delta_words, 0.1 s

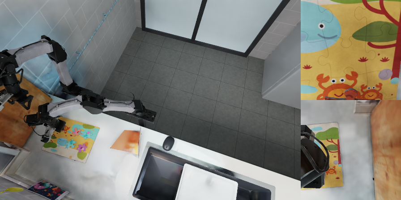R -669 823 365, -15 88 -44, -94 2 35, 92. L -571 1071 315, -15 99 -3, -93 -13 34, 44. Camera 1323, 0 90 43, 100 0 0

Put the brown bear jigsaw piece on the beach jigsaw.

R right 0 L right 1 down 11 away 3 tipright 1 close 4
